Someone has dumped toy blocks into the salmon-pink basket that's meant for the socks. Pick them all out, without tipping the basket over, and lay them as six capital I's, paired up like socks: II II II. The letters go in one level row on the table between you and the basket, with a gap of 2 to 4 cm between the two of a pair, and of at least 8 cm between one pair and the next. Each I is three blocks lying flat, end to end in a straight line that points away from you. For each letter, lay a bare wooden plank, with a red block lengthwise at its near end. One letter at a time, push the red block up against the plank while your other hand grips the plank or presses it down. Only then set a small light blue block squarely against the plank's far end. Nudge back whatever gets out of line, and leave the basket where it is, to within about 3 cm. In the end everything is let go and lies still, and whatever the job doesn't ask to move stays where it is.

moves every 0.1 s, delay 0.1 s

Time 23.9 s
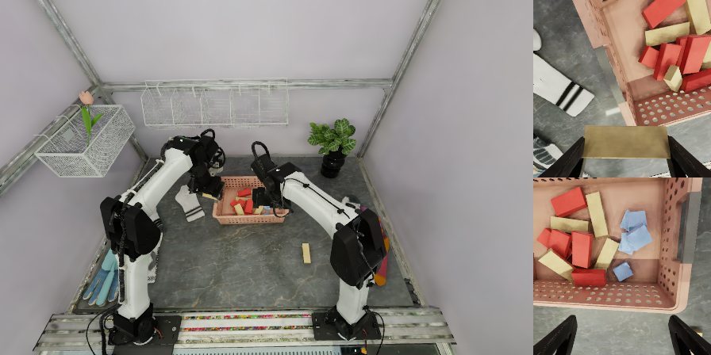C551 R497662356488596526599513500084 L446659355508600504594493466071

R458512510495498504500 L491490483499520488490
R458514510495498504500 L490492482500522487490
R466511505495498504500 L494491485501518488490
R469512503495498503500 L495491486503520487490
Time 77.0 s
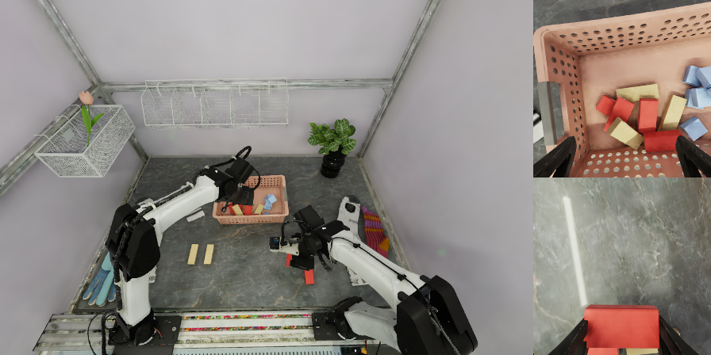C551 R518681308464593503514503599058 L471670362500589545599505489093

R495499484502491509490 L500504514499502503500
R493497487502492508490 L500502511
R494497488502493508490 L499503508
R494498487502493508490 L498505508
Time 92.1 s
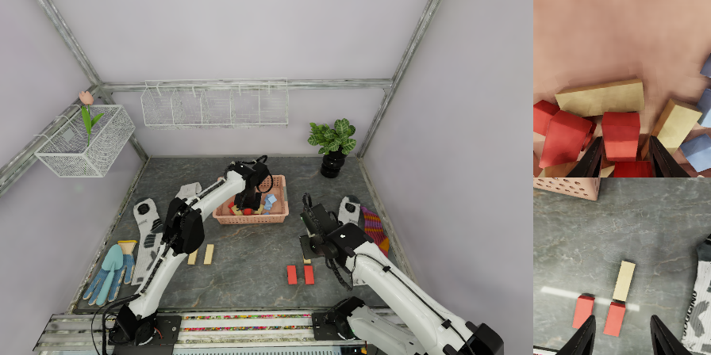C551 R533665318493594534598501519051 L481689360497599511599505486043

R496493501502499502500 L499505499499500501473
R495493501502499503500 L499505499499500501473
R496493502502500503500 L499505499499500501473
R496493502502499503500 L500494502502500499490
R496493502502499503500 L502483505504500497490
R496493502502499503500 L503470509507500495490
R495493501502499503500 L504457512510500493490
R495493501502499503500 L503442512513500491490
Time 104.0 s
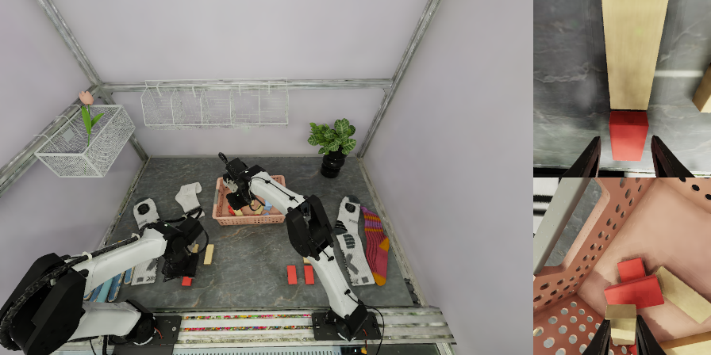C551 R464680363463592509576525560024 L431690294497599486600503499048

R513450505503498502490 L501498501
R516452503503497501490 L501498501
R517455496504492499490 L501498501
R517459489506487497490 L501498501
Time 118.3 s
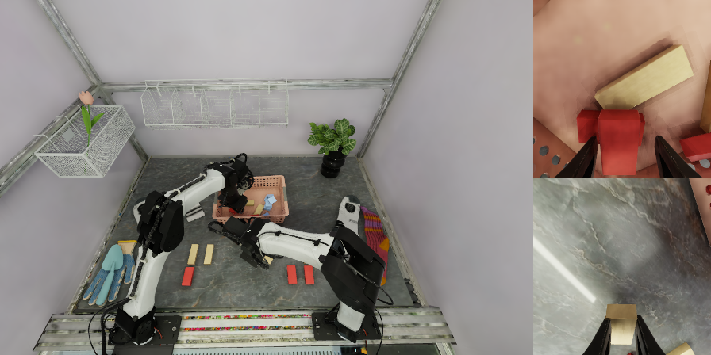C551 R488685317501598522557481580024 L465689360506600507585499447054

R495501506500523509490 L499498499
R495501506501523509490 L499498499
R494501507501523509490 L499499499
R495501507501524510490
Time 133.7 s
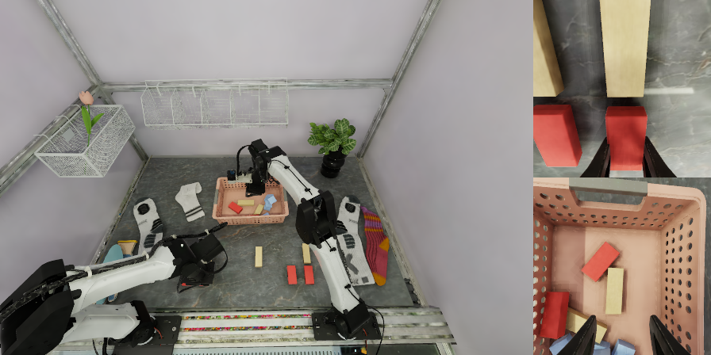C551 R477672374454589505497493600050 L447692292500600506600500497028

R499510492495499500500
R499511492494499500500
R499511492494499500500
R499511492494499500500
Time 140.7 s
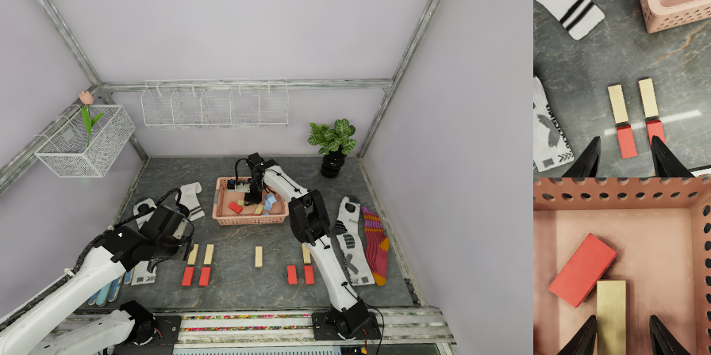C551 R474691375456590501502500600050 L433665310508592538598500478048

R500506494498500499460
R500506494498500499460
R500506494498500499470
R501506494498500499478
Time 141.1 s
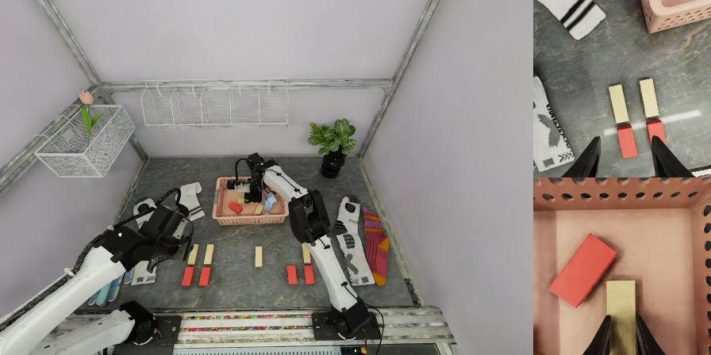C551 R474691375456590501502500600024 L432665310508592538598500478048

R501506493497500498478
R501506493497500498478
R503496494
R504485495
R506473493498502498490
R508464492498504498490
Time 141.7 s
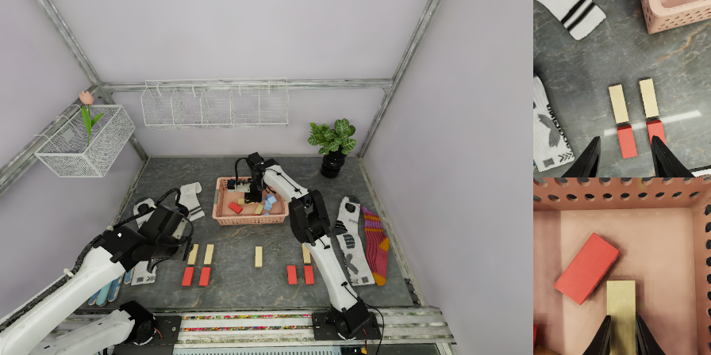C551 R474690374456590500502501600024 L432665310508592538598500478048

R510458485497510496490
R511447481497516495490
R507448485500513497490
R507447481501516497490
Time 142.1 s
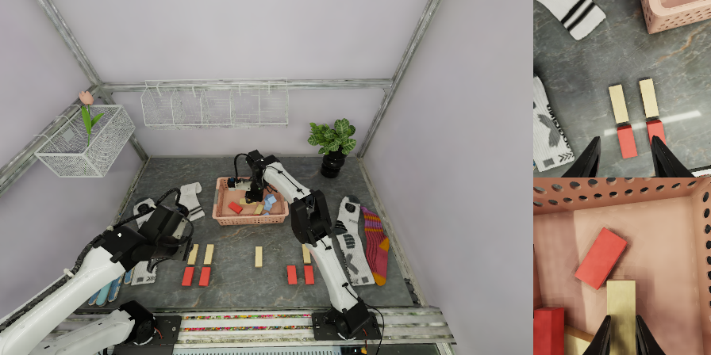C551 R476683371461592499511506599024 L432665310508592538598500478048

R510453477499520496490
R515457472498524494490
R515454472499526494490
R517455472500527495490
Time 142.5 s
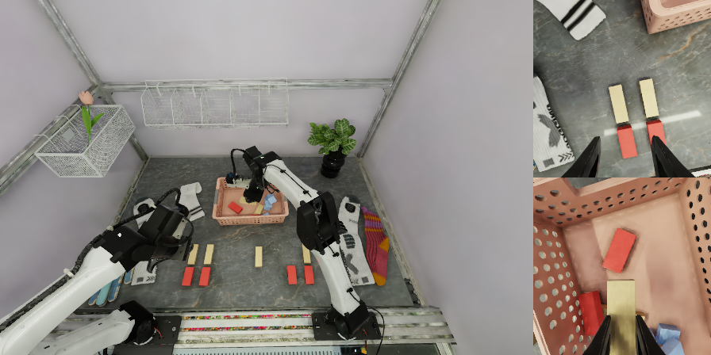C551 R478674365465594503526507596024 L432665310508592538598500478048

R519458472501528496490
R522465472501529496490 L504495507498496500507
R523469473502530496490 L507489514497491500507
R523474474503529497490 L512482526497485500500
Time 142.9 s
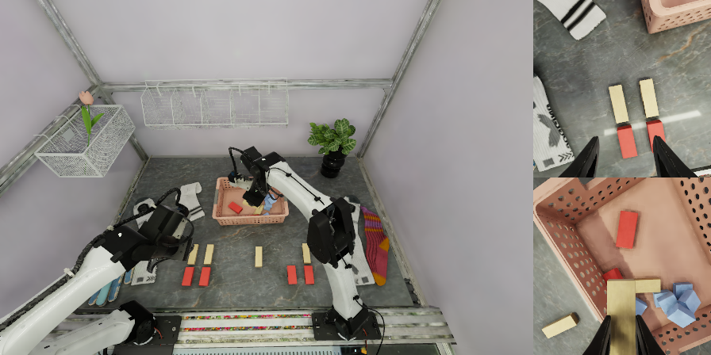C551 R483664355474596509552506585024 L433665310508592537598500479052

R523478475504529498490 L515476534498480499500
R518481484505522500490 L511481526498483500500
R517484487507521501490 L511485525498481500500
R517487487508522501490 L512488525497480501500
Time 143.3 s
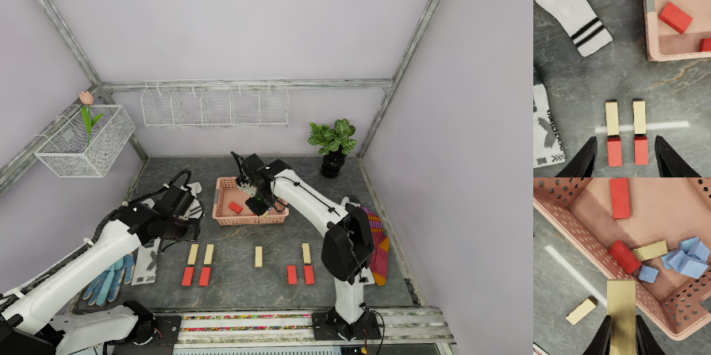C551 R489661346481597513570504571024 L438659321503593536600499495054

R515489488507519501490 L512490523497482501500
R516490487508520502490 L514492527498480502500
R518492487509521503490 L515494528498479502500
R517494488508519502490 L513495525499481502500
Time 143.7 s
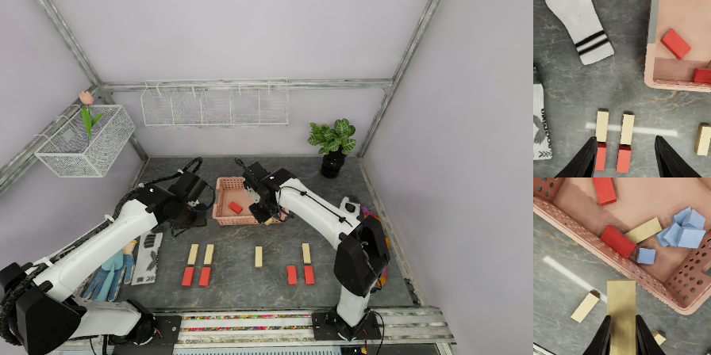C551 R494662341486597518582501557024 L443656331497594534599498512054

R518496488509520503490 L514499527499480503500
R518500489511522504490 L515502527499478503500
R518501490509519503490 L514501524499481503500
R519502489510520504490 L515507524500480503500
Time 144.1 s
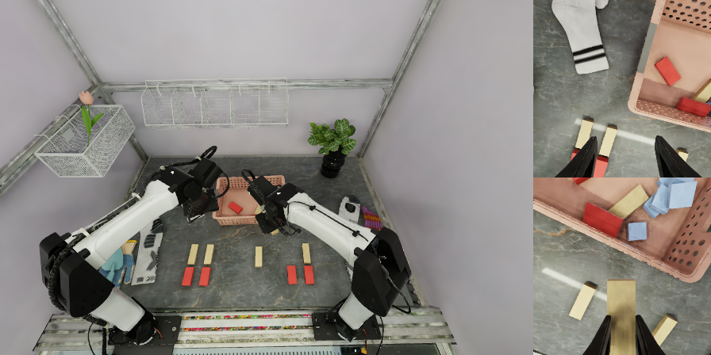C551 R500665334491597523591498542024 L450655342491594533595498531054

R520504491512521505490 L514510524500478504500
R519504491511518504490 L513508521500482504500
R520506491511519505490 L514514522500481504500
R519509493513520506490 L513517520500480505500
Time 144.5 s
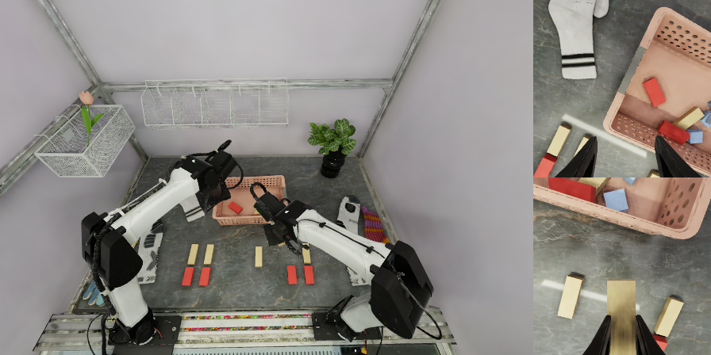C551 R507670328495596528596497526024 L456657352485593532588498547054

R519510492511518505490 L512515518501481505500
R519512492511517505490 L514522519502480505500
R516511496512517506490 L512524516502480506500
R515510497511514505490 L510521514502482506500
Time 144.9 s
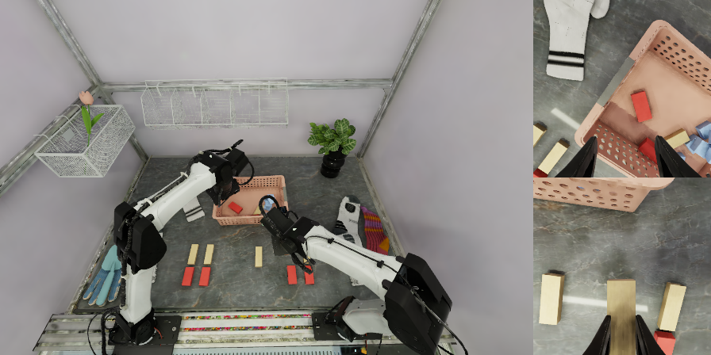C551 R514677323498594533599498511024 L462662361479593531578497562054

R511509500510511505490 L508522510501484506500
R506506505510508505490 L505520505501486506500
R504506505509506504490 L504518504501487505500
R503503505508505503490 L503517503501489506500
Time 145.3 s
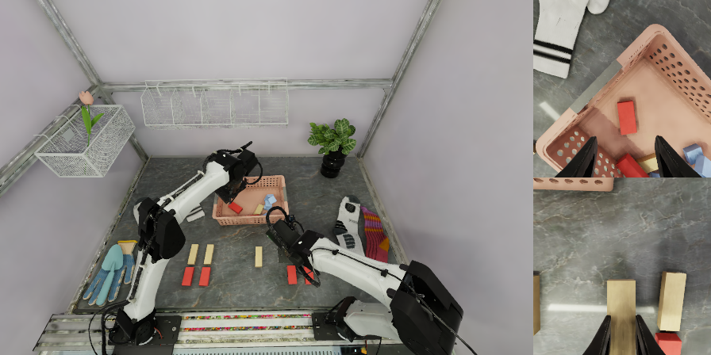C551 R518683320499593536600500502024 L466668367474591531568495573054

R501498507508503503490 L501513500500492506500
R501494507507503502490 L501513498499494506500
R501492507507502502490 L500512497499495506500
R501492506506502501490 L501513498499495505500
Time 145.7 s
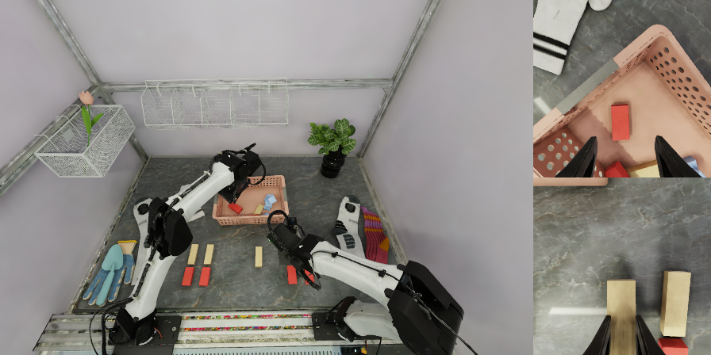C551 R518685320499592538600501500024 L467671370471591530562494578054

R501492506506501501490 L502515498499495506500
R502493505506501501490 L502515498499495506500
R502493505505501501490 L502515497499496506500
R502493505505501500490 L500512495499497506500
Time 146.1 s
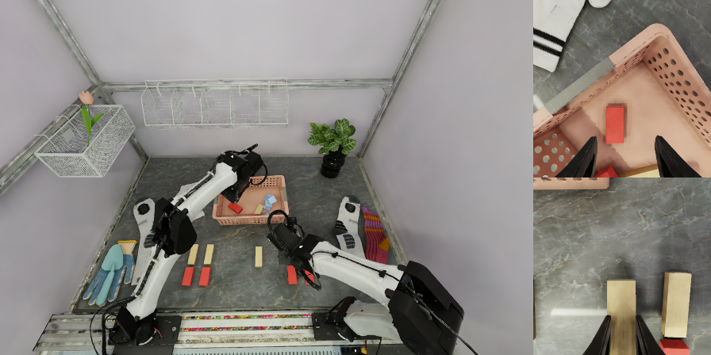C551 R518685320498592539600502499024 L468673372469590530558493581054

R502493505505501500490 L499509494498498506500
R502493505505501500490 L499508494498499506500
R503493505505501500490 L499508494498499506500
R502493505505501500490 L499509494498500506500
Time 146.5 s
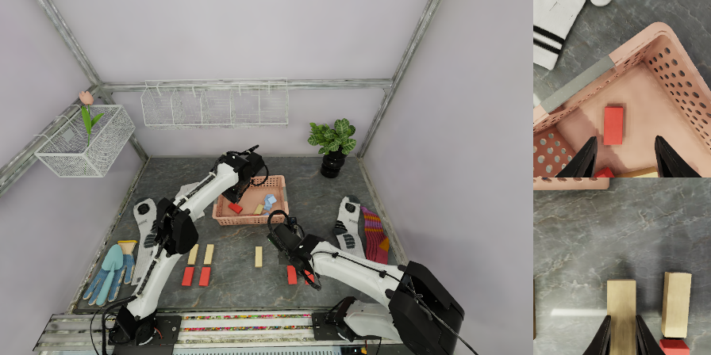C551 R518685320498592539600502499024 L468673372468590530557492582054

R502493505505501500490 L499509494498500506500
R502493505505501500490 L499509494497500505500
R502493505505501500490 L499509494497500505500
R502493505505501500490 L499509494497500505500
R502494504505501500490 L499509494497500505500
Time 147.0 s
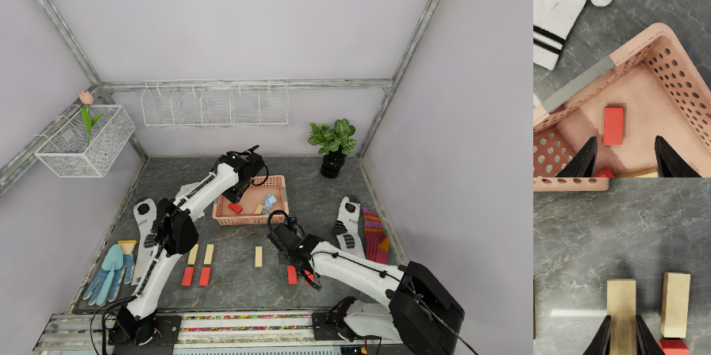C551 R518685320499592539600502499024 L468673372468590530557492582054

R502496503503501500490 L499509494497500505500
R501499502 L499508494498500505500
L499505495499500504500
L499500498
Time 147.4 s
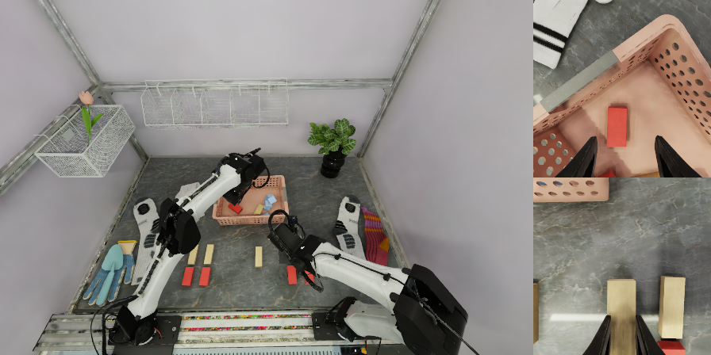C551 R518683321499590543600502499024 L468676371466590528557496582054

L498500499
L497500499
L498500500
hold
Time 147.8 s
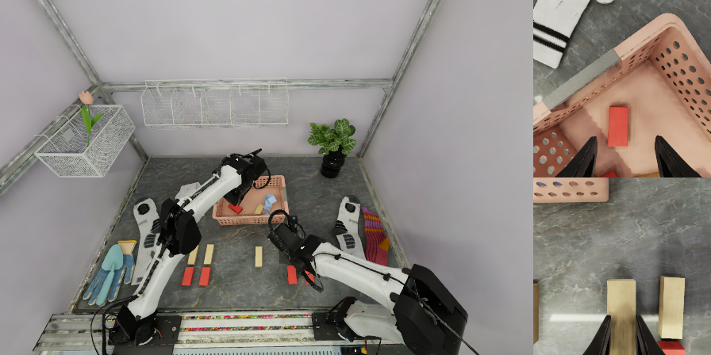C551 R518683321499590543600502499024 L468676370465589528557496582054

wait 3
R501510499499500500490 L496510499498501501500
R501520498498500501490 L494520498496502502500
R501524497 L491530497495502502500
R499521498 L493529499496503501500
R496513501 L496523502498503499500
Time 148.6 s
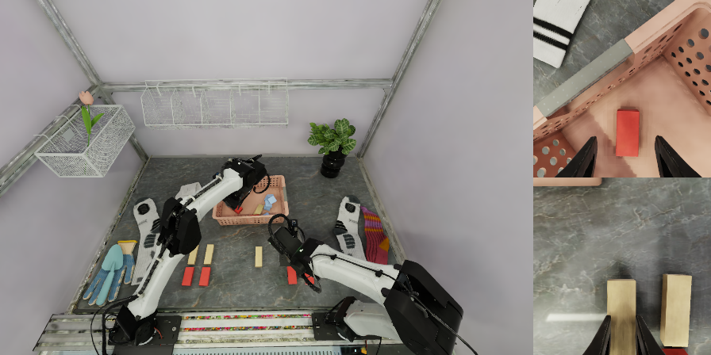C551 R519688320500591542600501499024 L467681368462589525557502582054

R494507502500499503490 L497516507501502497500
R495503501 L497513508502501497500
R497502500 L497510508502501497500
R498502499 L498506508502500497500
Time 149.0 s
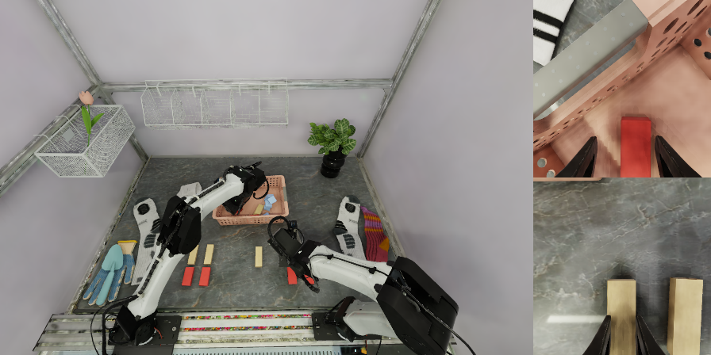C551 R519691321499591542600502499024 L465690367460589523559506581054

R498502498 L498504506502500497500
R499502498 L498504506
R499503498 L497506506
R499502498 L497506508
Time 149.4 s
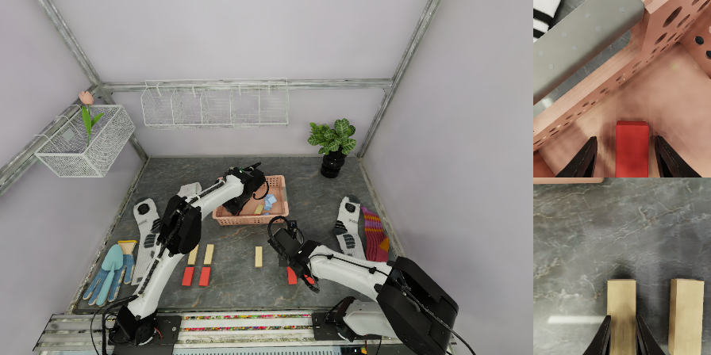C551 R519691321499590543600502499024 L465692368461589524559503581054

R499503498 L497507508
R499502498 L497507506
R499503498 L498505505
R499503497 L498502505
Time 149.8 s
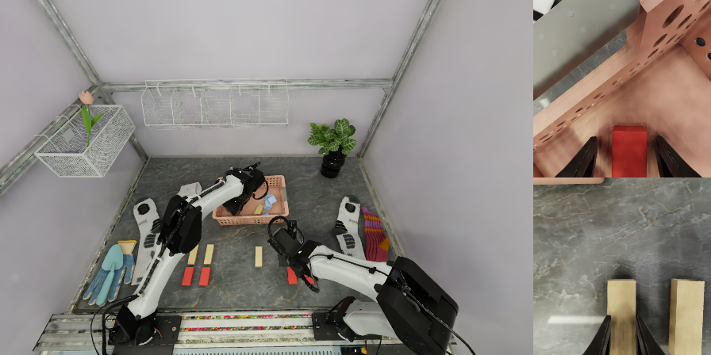C551 R519691321499590543600502499024 L465694369461589525559503581054

R499503497 L498501505
R500502497 L498501505
R500502497 L498501504
R500502498 L498501505
R499502498 L498501504
R499502497 L498501504
R499502497 L498501504
R499503497 L498501504
R499502497 L498501504
R499502497 L498501504
R499502497 L498501504
R499503497 L499501503
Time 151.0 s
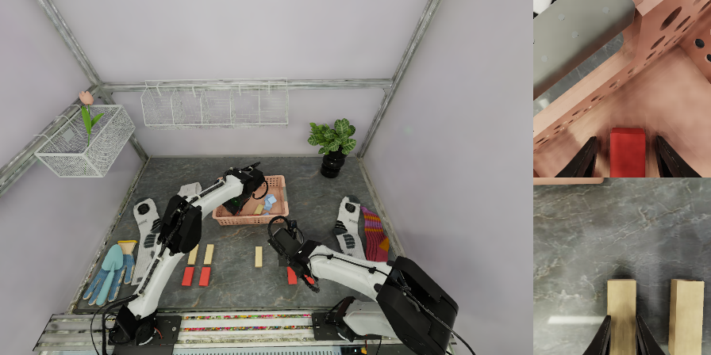C551 R519691321499590543600502498024 L465694370462589525559503581054

R499502497 L499501502
R499502497 L499501502
R500502498 L499501502
R500502498 L499501502
R500502498 L499501502
R499502498 L499501502
R499502497 L499501502
R500502498 L499501502
R500502498
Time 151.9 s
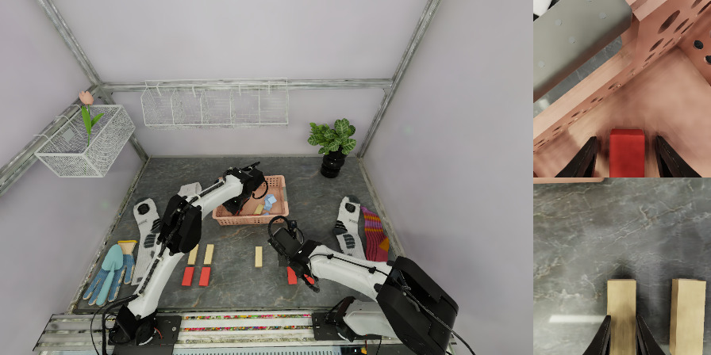C551 R518691321498591542600503498024 L465694370462589525559503581054

R500502498
R500502498
R500502498 L502501499
R500502498
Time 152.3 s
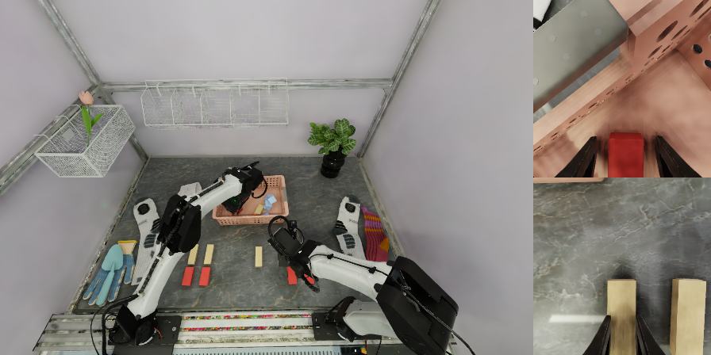C551 R518691321498591542600503499024 L464694371462589525559502581054

R500501498
hold
hold
hold
R500501499500500500521 L500500500499500500460
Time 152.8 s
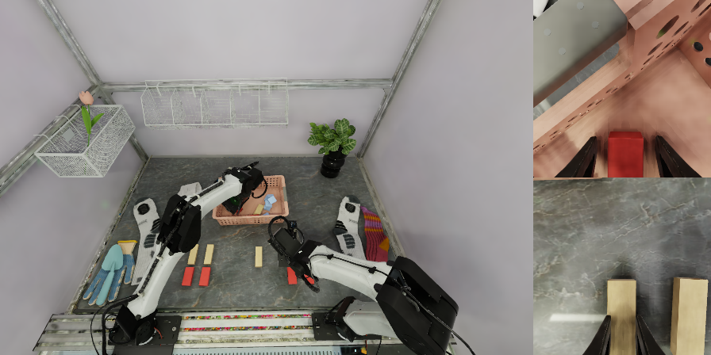C551 R518691321498591542600503499024 L465694371463589525559502581054

R500501499500500500521 L500500500500500500460
R500501500500500500518 L500500500500501500465
L500500499500501500473
L499500499500500500473
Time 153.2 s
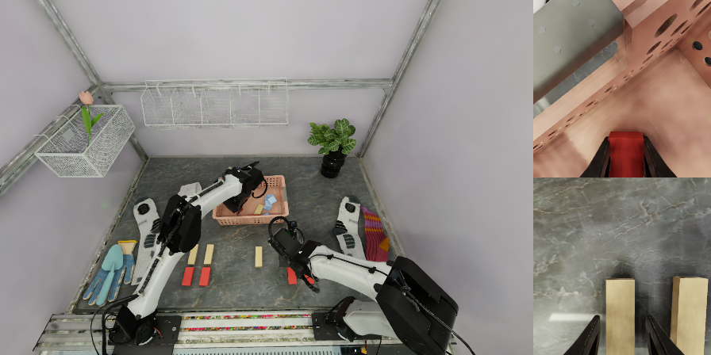C551 R519691320498591541600503499043 L465694371463590525559502581029

L499500499500500500473
R499492499 L500489500
R498484498 L501479501502500499490
R498476497 L501467502504500498490
R497468499 L501460501505500498490
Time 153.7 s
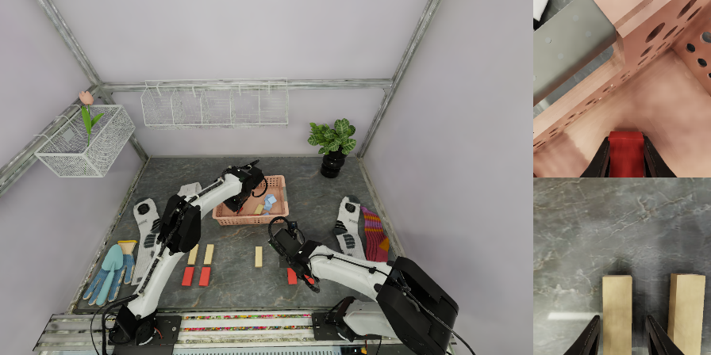C551 R519691320499592540600502499043 L465693371464590525559501580029

R496462499 L502443498506501497490
R498462497502500502500 L504426497509502496490
R506457497501497501507 L511416486510506496490
R508467498500497501507 L508431486508506497490
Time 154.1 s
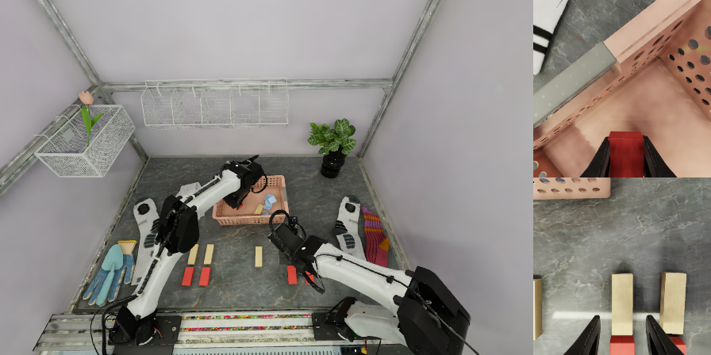C551 R518681320497591542600504499044 L466684372465590528559498580029

R513462499500494500500 L513436477507509498490
R519464499499491499500 L517453470504512500490
R523460499500488500500 L520462464502515501490
R522460499501487500500 L520467462502516502490
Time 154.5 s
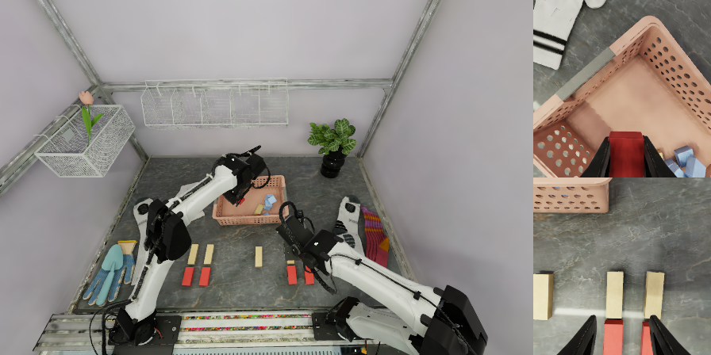C551 R522671320494591542600505503050 L471669366471589535566492575029

R519467496500485499500 L519474461502517501490
R516473493499485498500 L518480460502517501490
R514478492499486498500 L517483464503516500490
R509490492498489498500 L518486465503516499490
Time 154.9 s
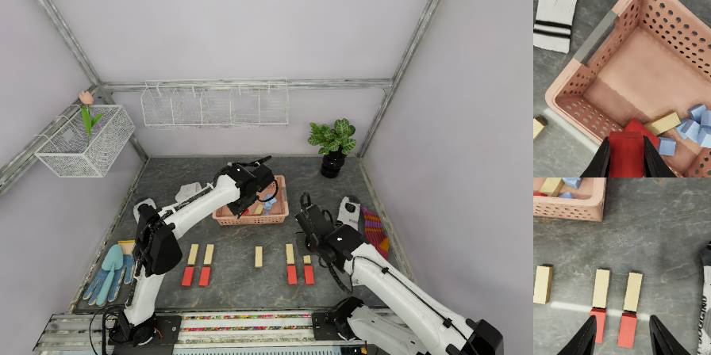C551 R529663321491590542599505511050 L476666353474589536577497564029

R503500493496492498500 L518489464504517498490
R500507494495494497500 L515490465503516498490
R500506496496497498500 L514492464503517498490
R500502497498498499500 L513493464503517497490
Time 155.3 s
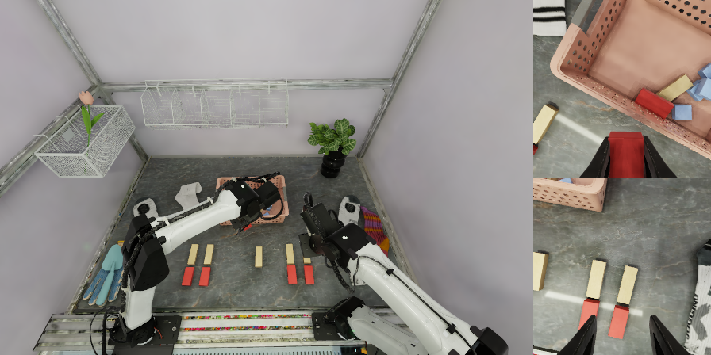C551 R531663319490592537598503519050 L480667338478590539588501548029

R500499497 L511496464503517497490
R500499497 L509499463503517497490
R500499498 L507502463503517497490
R500499498 L506503464503516496490
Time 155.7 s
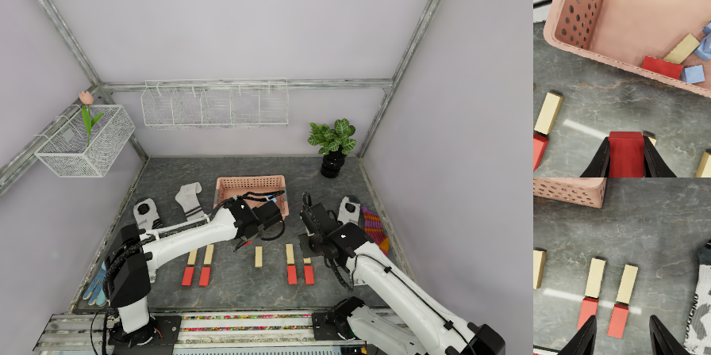C551 R531664319491593536598502520050 L481671325483590541595503532029

R500499498 L504506465503516496490
R500499498 L503508466503516496490
R500499498 L502508468502515496490
R500499498 L502509473502513495490
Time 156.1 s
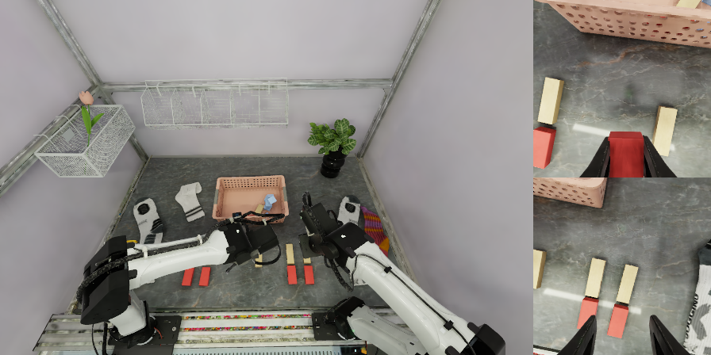C551 R531664318491593536598502520050 L479676313487590542598506518029

R500499498 L503507479503510494490
R500499499 L503506483503508494490
L505503486503507495490
L506498492503505495490
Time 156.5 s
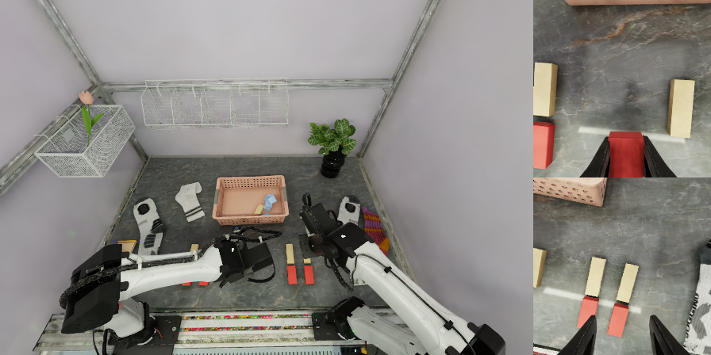C551 R531664318491593535598502520050 L477683304492590543600507506029

L505497495502504495490
L504498496502503495490
L503499495502502495490
L503500494502502495490
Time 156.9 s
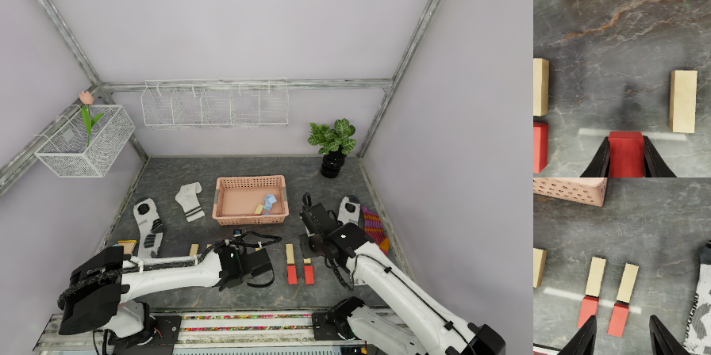C551 R531664318490593535598502520050 L477685303493590543600506503029

L504499494502502495490
L504499495502502495490
L505498495502501495490
L505496497502501495490
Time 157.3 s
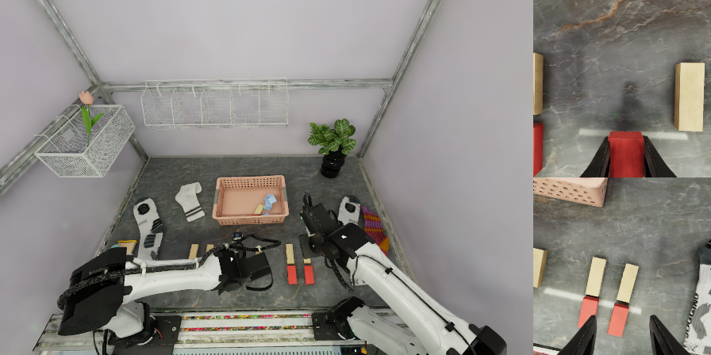C551 R531663318490593536598503520050 L476688301494590543600506501029

L504494497502501496490
L503493498502501496490
L502493498501501497490
L502493498501501497490
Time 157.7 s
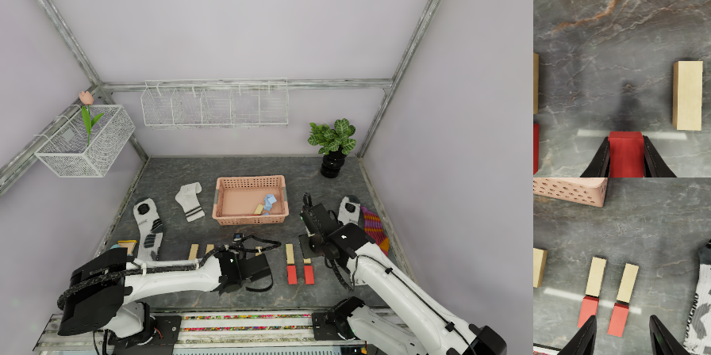C551 R531663318490593536598503520050 L477688301495590544600505501029

L502493498501500497490
L502493498502500497490
L502493498502500497490
L502493498502501497490
L502493498502501497490
L502493498501501497490
L502493498502500497490
L502493498502500497490
R494492508499503500500 L503503497500500497490
R487485517498506501500 L504512497499500497490
R479479528498510501500 L503516497499501497490
R474475535499512502500 L502518497
R475477533499513501500 L503515498
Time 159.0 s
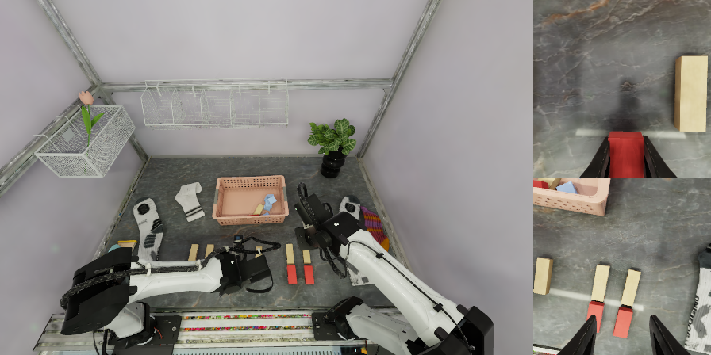C551 R527660323492594533599503516050 L477692300496590543600504501029

R476481533499514500500 L504508499501500497490
R475485533499515500500 L504504500501500497490
R473488533499515499500 L503501499
R482492524499512499500
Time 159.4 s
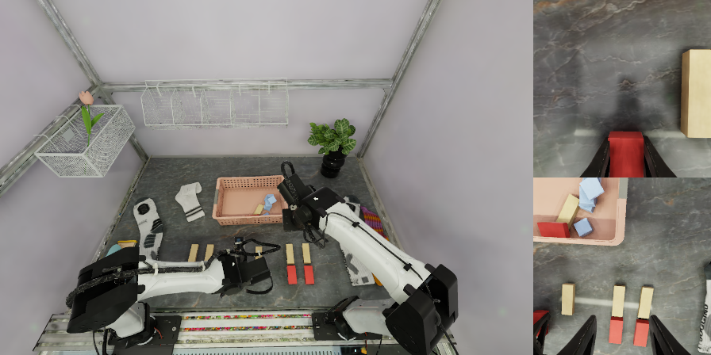C551 R518655334494595532600505505050 L478694300497590543600503501029

R481495523499513499500
R480497525499514499500
R472498531500515499500
R478500524500512498500
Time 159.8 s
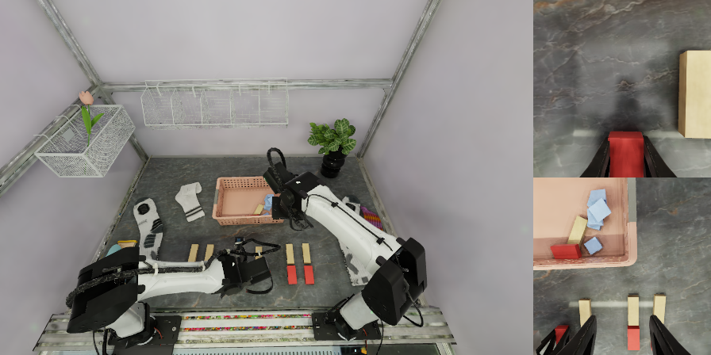C551 R512653341496595530600505496050 L478694300498590543600502501029

R479504522500512498500
R478506523500513498500
R471508529501514498500
R478509522501511498500
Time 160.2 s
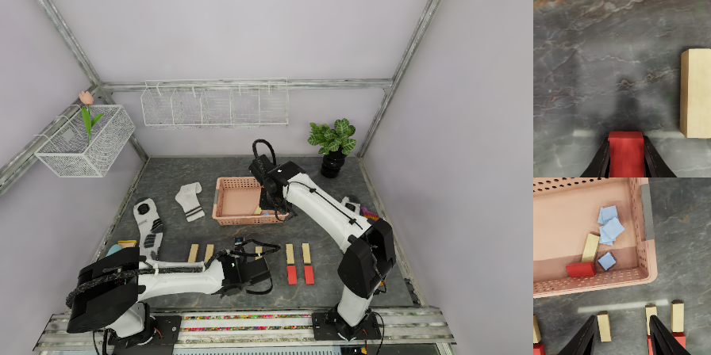C551 R503654351499596530599505485050 L478695300498590543600502500029

R479513519500512497500
R479515519500513497500
R472518524501515497500
R480517516501511497500
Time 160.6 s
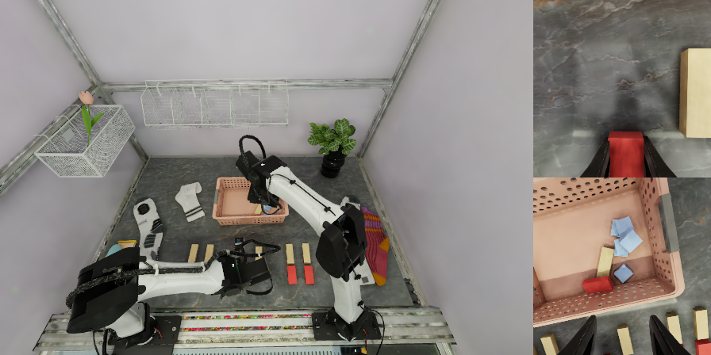C551 R494658358502596529597505475050 L478695300498590543600502501029

R484520511501511496500
R488517509501511496500
R485516513502510497500
R486518511501509497500
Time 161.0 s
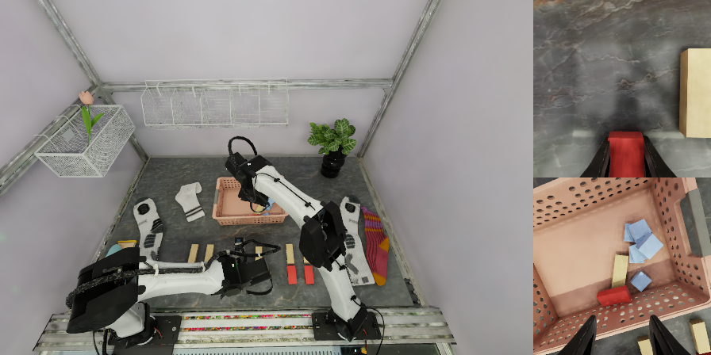C551 R488663362505596529594505467050 L478695300498590543600502501029

R493515506501507496500
R495512505501506496500
R496511504501506496500
R494511506502505497500
